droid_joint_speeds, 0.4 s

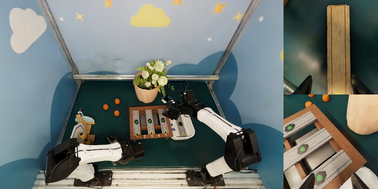R joints 18 88 62 -26 -28 -30, 352 -112 154, 37 60 -71, 85 -53 -1, 60. L joints -69 80 40 -59 -25 -105, 126 185 43, 36 30 -89, 56 -82 -5, 61. Camera -125 58 890, 64 -1 -77, 0 -100 2

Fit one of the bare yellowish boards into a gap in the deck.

[0.00, 0.00, 0.00, 0.00, 0.00, 0.00, 0.34, 0.05, 0.12, -0.16, 0.34, 0.01, 0.08, 0.32]
